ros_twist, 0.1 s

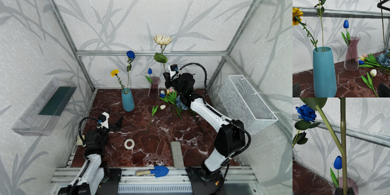R 507 -75 383, 87 49 -4, 49 -87 9, 4. L 290 243 240, 88 -46 11, -46 -89 0, 95. Camera -104 56 882, 64 -1 -77, -1 -100 0

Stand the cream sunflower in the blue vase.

right_twist: {linear: {x: -0.023, y: 0.086, z: 0.028}, angular: {x: 0.04, y: -0.11, z: 0.12}}
right_gripper: {position: 0.000}
left_twist: {linear: {x: 0.000, y: 0.000, z: 0.000}, angular: {x: 0.00, y: 0.00, z: 0.00}}
left_gripper: {position: 0.095}
